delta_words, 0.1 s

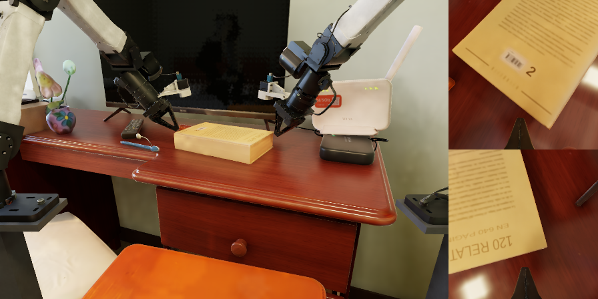R 143 217 739, -37 85 38, 71 0 70, 0. L -147 216 803, 60 80 7, 10 1 -99, 0. Camera 273, 0 34 94, 100 1 0

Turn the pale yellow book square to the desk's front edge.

R left 9 down 23 away 9 tipaway 1 L right 7 down 24 near 2 tipaway 1 ccw 1
